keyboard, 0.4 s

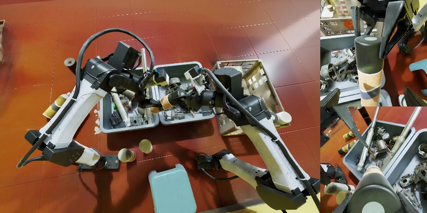R 91 496 239, -76 55 33, 60 41 69, 57. L 7 482 240, 78 62 -7, -5 -5 -100, 87. Camera 818, 2 93 37, 100 -2 0

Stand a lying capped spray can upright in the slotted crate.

R> d25 r28 w1 i3 e4 x41 L> a43 f2 w10 q8 j3
